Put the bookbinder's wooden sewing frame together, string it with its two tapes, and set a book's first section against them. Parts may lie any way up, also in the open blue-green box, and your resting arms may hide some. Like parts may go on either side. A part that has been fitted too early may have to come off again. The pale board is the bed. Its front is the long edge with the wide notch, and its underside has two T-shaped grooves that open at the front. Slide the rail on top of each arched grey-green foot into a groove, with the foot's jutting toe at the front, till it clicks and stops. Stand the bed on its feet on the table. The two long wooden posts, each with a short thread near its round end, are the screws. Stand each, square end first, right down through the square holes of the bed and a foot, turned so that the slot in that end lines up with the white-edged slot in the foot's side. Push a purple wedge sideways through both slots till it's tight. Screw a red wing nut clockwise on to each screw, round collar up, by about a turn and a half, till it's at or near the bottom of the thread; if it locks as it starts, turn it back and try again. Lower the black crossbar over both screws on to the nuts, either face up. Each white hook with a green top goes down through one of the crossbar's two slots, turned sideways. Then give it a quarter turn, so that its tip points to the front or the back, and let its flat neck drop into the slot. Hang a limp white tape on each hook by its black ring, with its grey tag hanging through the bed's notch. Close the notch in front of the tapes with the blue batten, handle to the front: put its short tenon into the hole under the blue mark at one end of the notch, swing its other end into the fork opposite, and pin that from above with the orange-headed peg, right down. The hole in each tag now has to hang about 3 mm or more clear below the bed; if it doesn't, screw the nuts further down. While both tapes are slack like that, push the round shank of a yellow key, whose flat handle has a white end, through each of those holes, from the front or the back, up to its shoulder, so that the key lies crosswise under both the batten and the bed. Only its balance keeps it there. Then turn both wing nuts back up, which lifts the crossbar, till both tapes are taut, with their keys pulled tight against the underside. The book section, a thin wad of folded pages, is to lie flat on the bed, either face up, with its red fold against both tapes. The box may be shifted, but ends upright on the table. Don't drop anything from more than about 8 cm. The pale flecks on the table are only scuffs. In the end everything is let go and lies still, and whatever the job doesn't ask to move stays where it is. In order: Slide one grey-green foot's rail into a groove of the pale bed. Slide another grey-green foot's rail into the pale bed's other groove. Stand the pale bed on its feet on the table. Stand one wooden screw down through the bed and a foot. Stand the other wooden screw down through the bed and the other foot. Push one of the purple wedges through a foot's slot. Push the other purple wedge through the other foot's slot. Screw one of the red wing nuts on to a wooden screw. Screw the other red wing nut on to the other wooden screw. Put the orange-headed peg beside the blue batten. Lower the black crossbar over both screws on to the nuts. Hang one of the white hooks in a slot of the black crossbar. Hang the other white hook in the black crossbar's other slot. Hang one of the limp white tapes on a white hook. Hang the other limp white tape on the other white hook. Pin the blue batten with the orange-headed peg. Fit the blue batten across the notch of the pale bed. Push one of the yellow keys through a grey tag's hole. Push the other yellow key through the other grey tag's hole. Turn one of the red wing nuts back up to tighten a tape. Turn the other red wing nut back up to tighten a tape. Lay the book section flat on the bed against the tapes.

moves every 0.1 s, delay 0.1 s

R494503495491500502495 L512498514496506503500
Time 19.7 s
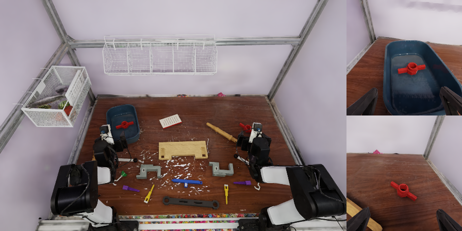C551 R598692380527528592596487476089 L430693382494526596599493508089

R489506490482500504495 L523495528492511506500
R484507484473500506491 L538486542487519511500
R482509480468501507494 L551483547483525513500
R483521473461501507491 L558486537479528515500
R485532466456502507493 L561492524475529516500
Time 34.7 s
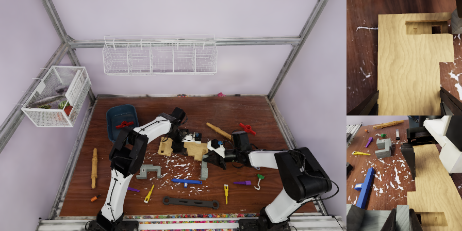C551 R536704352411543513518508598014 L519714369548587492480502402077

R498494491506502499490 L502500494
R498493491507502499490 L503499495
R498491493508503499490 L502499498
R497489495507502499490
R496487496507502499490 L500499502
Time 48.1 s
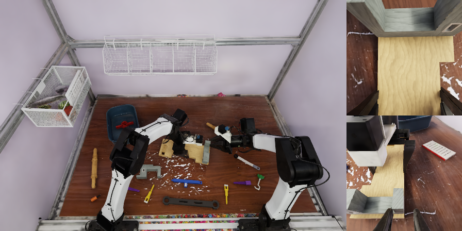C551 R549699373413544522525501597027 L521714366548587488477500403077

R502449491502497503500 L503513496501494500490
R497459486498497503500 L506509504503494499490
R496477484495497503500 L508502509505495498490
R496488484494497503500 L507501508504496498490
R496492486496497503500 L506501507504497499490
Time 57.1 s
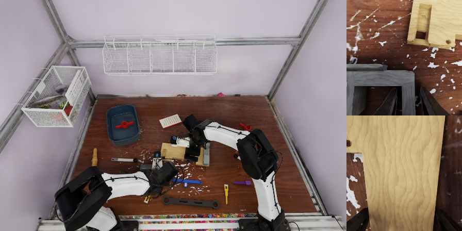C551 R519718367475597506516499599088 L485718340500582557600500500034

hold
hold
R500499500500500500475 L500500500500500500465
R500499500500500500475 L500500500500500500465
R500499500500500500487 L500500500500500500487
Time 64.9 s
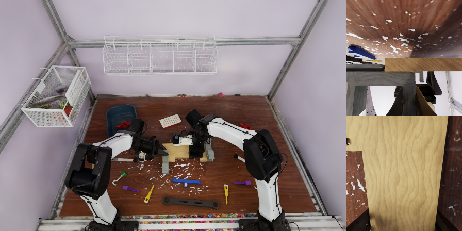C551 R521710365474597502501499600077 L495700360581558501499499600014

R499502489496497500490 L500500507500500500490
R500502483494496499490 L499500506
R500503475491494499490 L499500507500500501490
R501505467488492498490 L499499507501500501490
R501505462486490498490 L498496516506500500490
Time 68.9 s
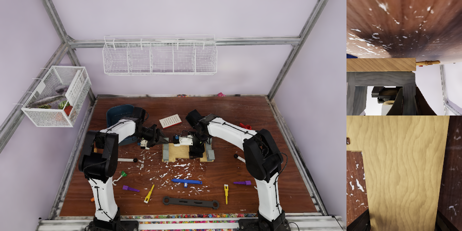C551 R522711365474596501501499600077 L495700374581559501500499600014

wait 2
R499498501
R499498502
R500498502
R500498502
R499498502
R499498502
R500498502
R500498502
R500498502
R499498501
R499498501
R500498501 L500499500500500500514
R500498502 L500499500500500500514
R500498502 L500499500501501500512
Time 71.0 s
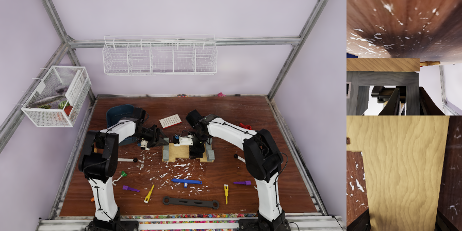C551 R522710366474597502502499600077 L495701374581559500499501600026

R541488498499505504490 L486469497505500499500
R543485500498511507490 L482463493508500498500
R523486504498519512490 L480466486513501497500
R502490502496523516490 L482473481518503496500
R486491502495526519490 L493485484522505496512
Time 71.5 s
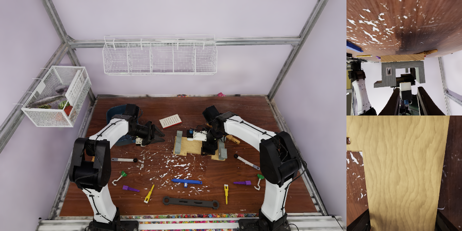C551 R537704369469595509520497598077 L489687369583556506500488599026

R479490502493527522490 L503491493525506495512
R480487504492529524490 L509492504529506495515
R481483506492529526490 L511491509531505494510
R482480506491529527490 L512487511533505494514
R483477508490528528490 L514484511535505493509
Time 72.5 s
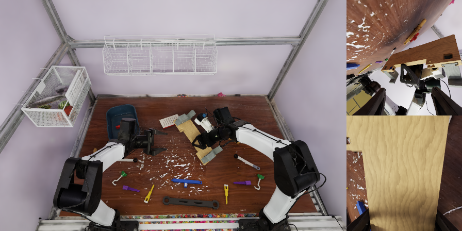C551 R529694372436573524569541559077 L495683365591534525505432573069

R480478509487520533490 L515488517538504493506
R477478511488519533490 L514490511535504493509
R476478511489517533490 L513488506535503493506
R477475509489515533490 L515484506535503493511
R478474507488513534490 L518484506535502493508
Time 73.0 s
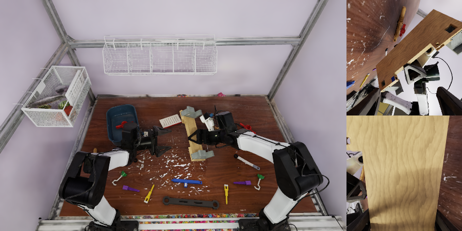C551 R524693373423556531564572527077 L500681366594517528502411546083

R481473502487510534490 L522487509530502494505
R482473498486508535490 L523491512526500495500
R484474492485505534490 L522493517520498496500
R486474489484503534490 L522493521516496497500
R489474484484500533490 L520492524513496497500
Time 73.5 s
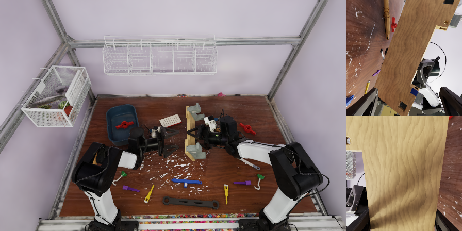C551 R520687372412534534535594498077 L509682366597508525500404528087

R491475481484498531490 L518493524511495497500
R493479482487496526490 L511496520509495498500
R494481484491496521490 L505497516507495498500
R495485489497496514490 L502495513507496498500
R496490492501497509490 L501495513507496498500
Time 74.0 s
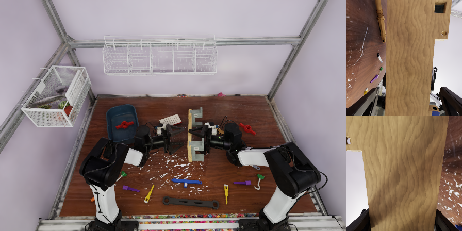C551 R519681367406515530508597477077 L514681369597505525499403524087

R497495494504498506490 L501495512506496498500
R498499495505498504490 L501496512506496499500
R498501495505498503490 L501496510505497499500
R498502496505498502490 L501496506504498499500
R498501496504499501490 L500497503503499499500
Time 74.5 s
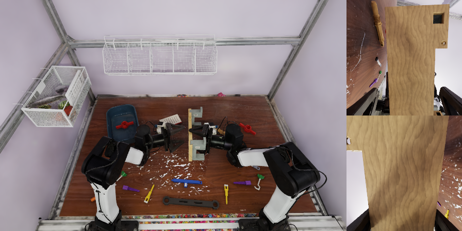C551 R518681366405511528504597476077 L514681372596503528498402520087

R498498498505499501490
R499494500505500502490
R500494501505500502490
R500497501503500501490
hold
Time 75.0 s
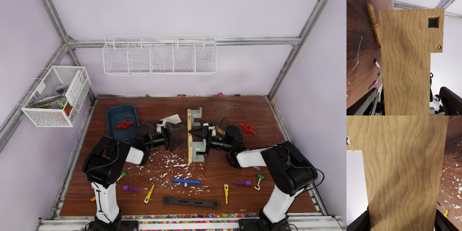C551 R518680366404508528503598480077 L514680372596502529497402518087

hold
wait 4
L507501502
L513501505500500501500
L513500504
L512500505
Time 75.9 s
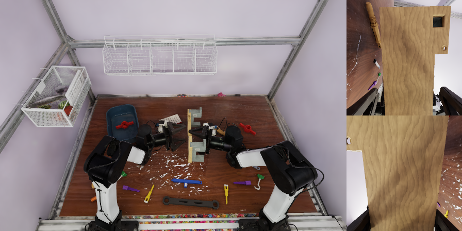C551 R518680366404508527503598480077 L517680373596502527497402517087

L510502506
L507503506499498502500
L507503505
L507502505
L507501505
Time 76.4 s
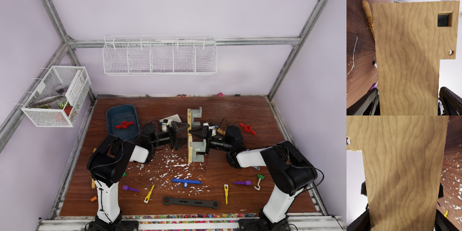C551 R518680366404509527503598480077 L520680374596503528498401517087

L508502505
L507503504
L507503504
L505502503
L502501503
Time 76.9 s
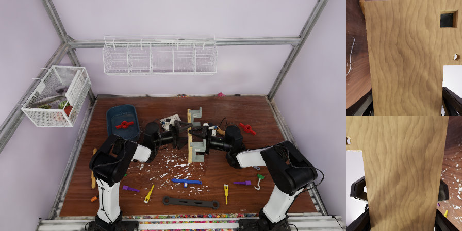C551 R518680366404509527503598480077 L524680375596503528498401517087

L501502502
L500502502
L500501502
L500501502
hold
hold
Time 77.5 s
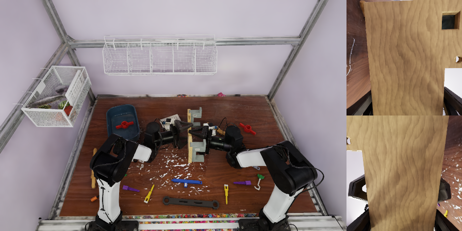C551 R518680366404509527503598480077 L524680375596504529499402517087

hold
hold
hold
hold
L500500500499500499475
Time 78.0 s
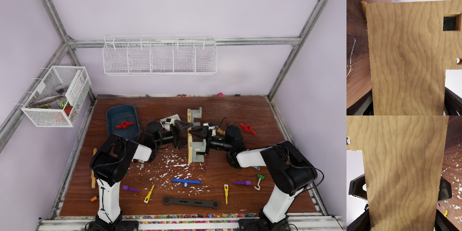C551 R518680366404509527503598480077 L524681375596504529499402518087

L500500500499500499475
L500499500500500499486
L500498500500500499487
L500498500500500499487
hold
hold
L500498500
L500498500
L500498500
L500497500
L500498500
L500498500
L500498500
L500498500
L500498500
L500498500
L500498500
L500498500
hold
L500498500
L500498500
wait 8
R500499500500500500514
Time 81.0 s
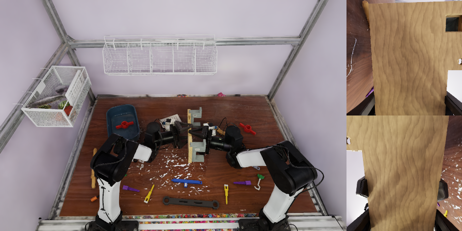C551 R518680366404509527503598480077 L524681375596504529499402519077

R500499500500500500513
R500500500500500500510
R501503500
R501505499497500498500
R501506499497500498500
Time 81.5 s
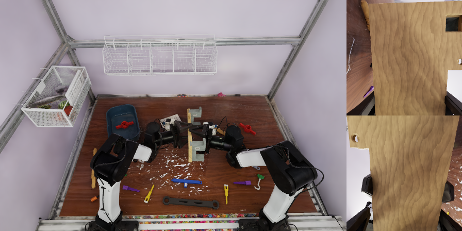C551 R518678366404507528502599483088 L524680376596503529497402520077

R515505496497501498500
R531504492497501499500
R541503491499502498500
R544504492500502497500
R533508505503503492500 L493493500502500504490
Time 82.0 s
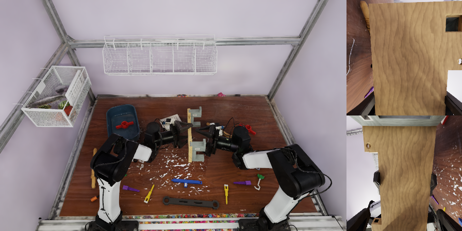C551 R529678365405508531502598482088 L524680376596503529498402518077

R524514517505505487500 L487484501504499506490
R520522529508508480492 L479470496509499512490
R519524538510510475492 L473454491515500515490
R524528539510510470491 L474457492520501520490
R528533537509510466500 L479471493521503524490
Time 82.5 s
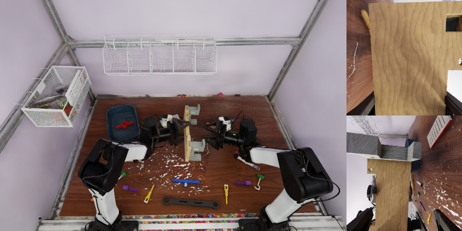C551 R536679376411521541521598494079 L518670374594512532511401505077

R529536526505507466495 L492494498519505527490
R529539517502504467500 L498509500518505529490
R530540509500499466494 L501517501518506530490
R533538506499496465495 L501517502519507529490
R533538506497493463494 L503516499520511529490
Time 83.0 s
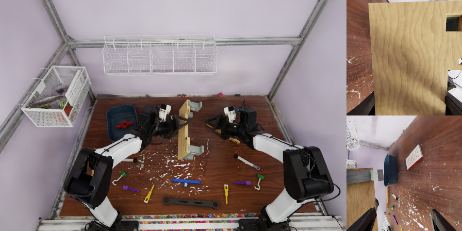C551 R546683387426546549554584504070 L517669375588533533541412479077

R532539504496491463500 L502518499520513529490
R527541503494488462494 L500521497518515529490
R524542502493486462495 L498522495517516529490
R523541505492485462494 L497520491515518528490
R523539506492484463500 L496517489515520528490
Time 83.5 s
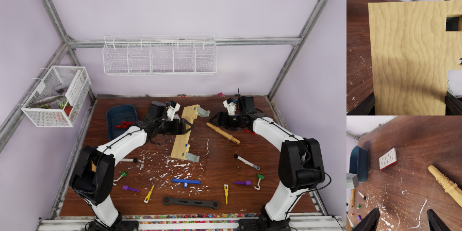C551 R554688395445571543582555515061 L518676375579554530561439450077

R521538503491482464495 L495515486514522527490
R519537499489480465500 L493514485513523526490
R518535494487478467494 L491514482511524526490
R519534490485477468500 L489514480510525526490
R521532485483475469495 L489513479508527525490
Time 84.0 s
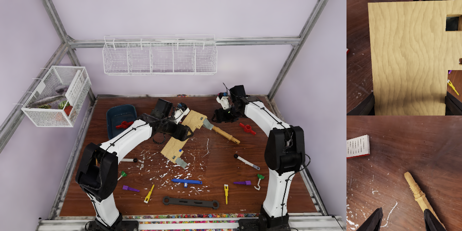C551 R559694403468589532592522533052 L517680372566572523559471425077

R522531481482474470500 L488513477506529524490
R522530476481473471495 L491518479505530523490
R523528473480473472500 L493523479504530522490
R522526471479473474495 L499533482503531522490
R522524470478473475500 L504539485502531522490
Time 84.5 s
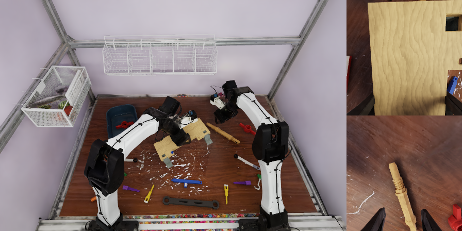C551 R564698404490598516581499559045 L517686368551585513533494406077

R521522470479477479500 L509543491501528520490
R518519470480481482500 L511545494501526518490
R515517472483488487500 L508537494499520514490
R511515476486492491500 L504528493498515510490
R508514479488496494500 L498514492497509507490
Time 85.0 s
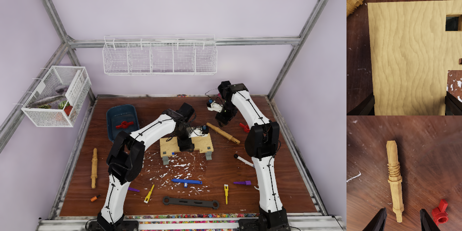C551 R568700401504600505567494574044 L523703368537593504503503400077

R505514482489497495500 L494504492497505505490
R505514483490498495500 L494499492496502503490
R504514484490499496500 L494499491495501503490
R503513486491499496500 L494499490495500503490
R502510489493499498500 L494499490495500503490
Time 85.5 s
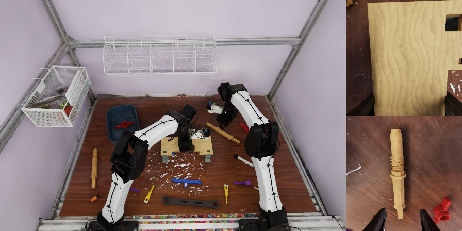C551 R569703397506600499565497576044 L523704369535593504499505400077

R501504494497500499500 L494500490495500503490
R500498498 L495501491495500502490
R500497500 L497501494497500501490
R500497500 L499501496
R500497500 L500501498
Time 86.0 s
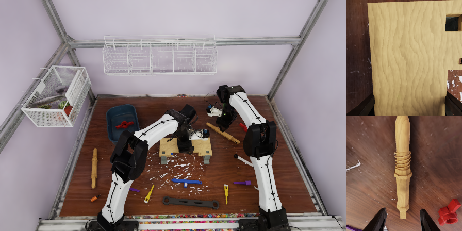C551 R569705396507600495565499576044 L521704367533594501499502400077

R500497500
R500497500
R500497501
R500496502
R500495502
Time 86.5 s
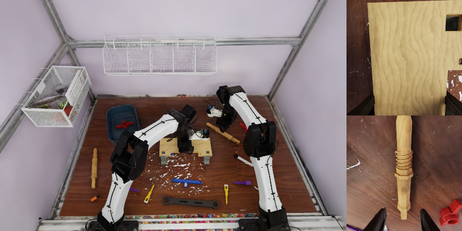C551 R570705395508600494565499576044 L522704366533594501499501400077

R500495502
R500495502
R500495502
R500496502
R500497502
R500499501
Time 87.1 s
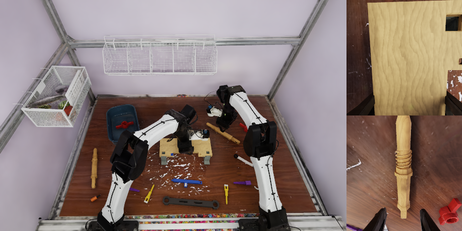C551 R569704396507600496565498576044 L522704366533594500499501400077

hold
hold
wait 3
L500502499
L501505499
L501507499
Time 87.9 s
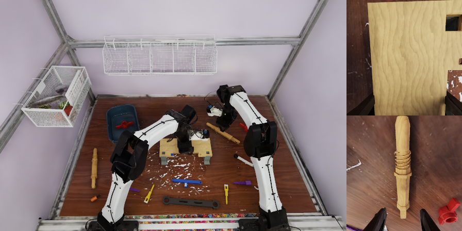C551 R569704396507600496565498576044 L522705366533594500499501400077

L502507500
L503507501
L503507501
L502506500
L502505500
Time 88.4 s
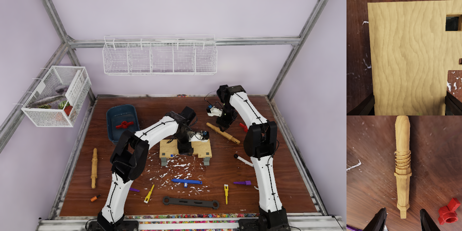C551 R569704396507600496565498576044 L522707366534594501499501400077

L501504499
L502503500
L501503499
L501503499
L501503499
L501503499
L500503499
L500503500
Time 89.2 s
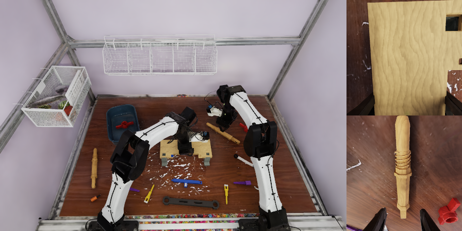C551 R569704396507600496565498576044 L522707366534594501499502400077

L499503500
L499502500
hold
hold
L499501500500499500514
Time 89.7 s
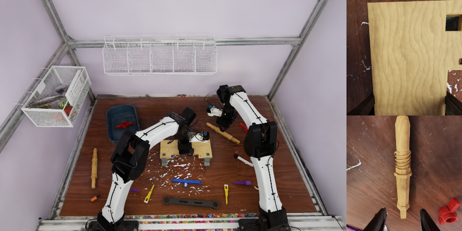C551 R569704396507600496565498576044 L522708366534594501499501400077

L500501500500499500512
L500501500500499500510
L498502499
L498502498
L498501498
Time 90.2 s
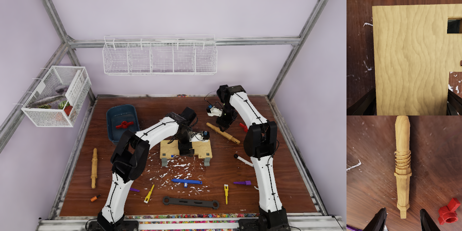C551 R569704396507600496565498576044 L522708366534594501500502400087

L494490500
R499501499499501500500 L491479501
L485470502500499501500
L484461503501498500500
L468457508502492501500
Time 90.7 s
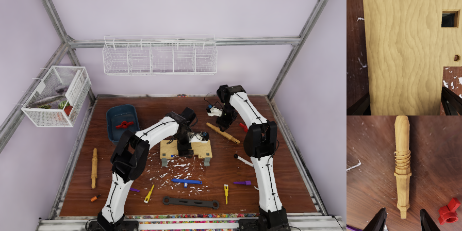C551 R569704396507600496566498575044 L520706365532595499500498400087

L453457510503486502500
L435460509503478505493
L421467505501472508493
L415475498500469509492
R500503500 L413478494500467510495
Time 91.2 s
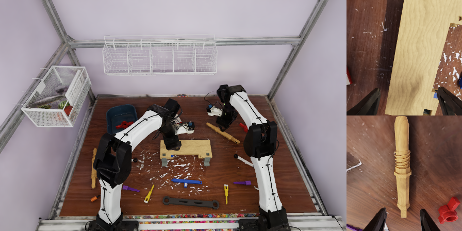C551 R569704396507600496566498575044 L498694368527596508526500404079

R500504500 L414481487500466510493
R500504500 L416481483500465510495
R500505499 L417484476500465511493
R500506499 L418486471500464511495
R500505499 L423490465500465511493
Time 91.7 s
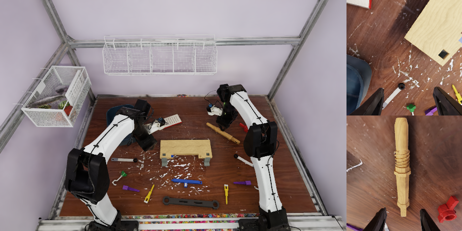C551 R569703396507600497566498575044 L466689361512598515565503424068

R500505499 L427492462500465511495
R500504499 L437495462500468510494
R500503500 L445497464500471509500
R500501500 L444504466501469507493
L440510467503466505494
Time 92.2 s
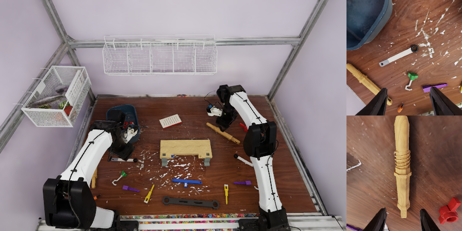C551 R569704396507600495566499575044 L443689348498599516589509456059

L437518479505465502491
L439521494509466499494
L448521509511473497494
L455519517513479496500
L457519519515483496494
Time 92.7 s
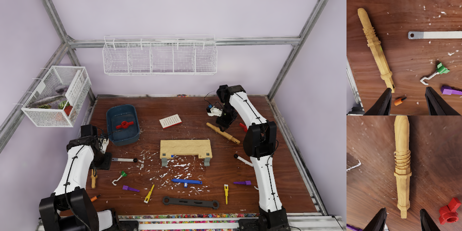C551 R569704396507600495566499575044 L421698341493598518600507499048

L454521517516483495500
L460516512514486497500
L468510511513490499500
L481502512510497501500
L489499510507500502500
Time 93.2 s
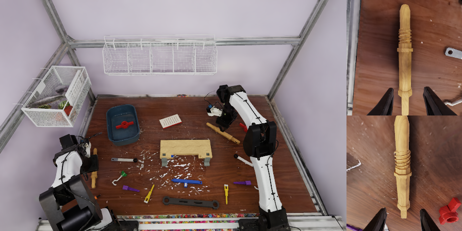C551 R569704396507600495566499575044 L408706344494595530598499521044

L493498507504501502500
L495499504
L496500501
L496500500
L497500500
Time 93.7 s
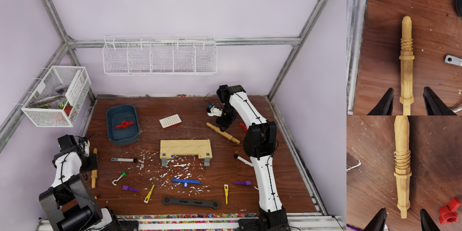C551 R569704396507600495566499575044 L407705346494594533598499520044

L497500500
hold
hold
hold
hold
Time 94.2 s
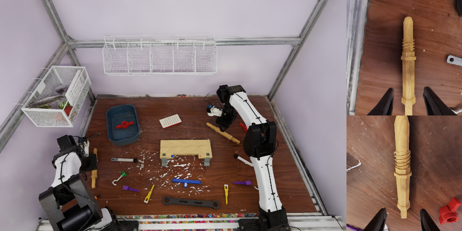C551 R569704396507600495566499575044 L406705346493594533598500520044

hold
R503511500 L500511502
R505523500 L500522505
R505529500 L500528506
R503524505504500501500 L500526507
R500513511507499502500 L497517509
R500507512507499502500 L497512509502499503500
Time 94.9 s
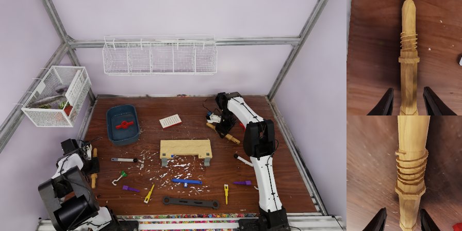C551 R570717392509599489566502575044 L406715346495595531598499520044

R500501512507499502500 L498509508502499503500
R500501510506499502500 L499509506
R501500507505500502500 L499506504
R501499507505500502500 L499503503
R501499507504500502500 L500501503
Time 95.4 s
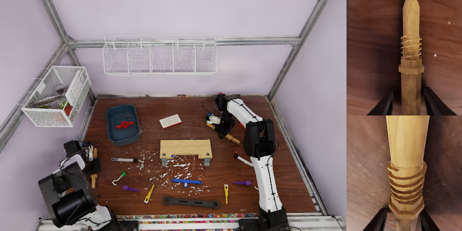C551 R570718394508599492566501575044 L405718348493594533598501520044

R501499507504500502500 L501501501
R501499507504500502500 L502501500
R501499507504500502500 L502501500
R501499507504500502500 L502501500
R501499507503500502500 L502501499
